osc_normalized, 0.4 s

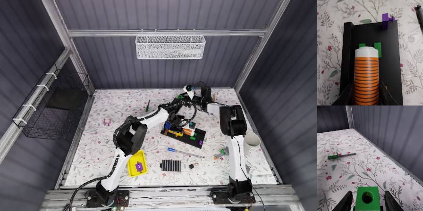R 589 -106 82, 48 84 -26, 87 -49 0, 52. L 349 -105 53, -7 -60 -80, -88 41 -23, 37. Camera -123 62 872, 63 -1 -78, -2 -100 0

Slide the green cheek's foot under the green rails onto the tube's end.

[0.002, -0.002, -0.009, -0.004, 0.002, -0.006, 0.80, 0.000, 0.000, 0.000, 0.000, 0.000, 0.000, 1.00]
